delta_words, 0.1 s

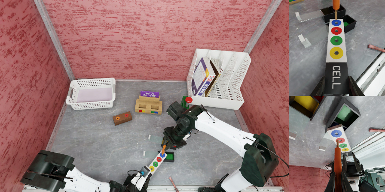R 118 743 307, -44 86 -25, 49 0 -87, 12. L 21 841 195, 53 58 62, 76 0 -65, 38. Camera 884, 2 77 64, 100 -2 0

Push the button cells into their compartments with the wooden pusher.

R right 3 down 1 away 3 tipaway 1 tipright 1 close 12 L up 1 away 1 tipaway 0 close 38
